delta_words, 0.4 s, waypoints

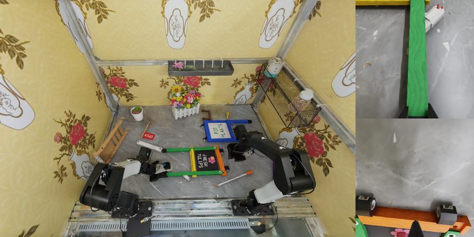R 303 833 396, -19 98 3, 17 6 -98, 0. L -83 866 312, 70 71 3, 4 0 -100, 20. Camera 889, -1 76 65, 100 1 0

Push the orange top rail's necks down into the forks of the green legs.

R left 8 down 8 near 12 tipnear 5 cw 6 tipleft 9 L right 0 tipaway 0 close 20
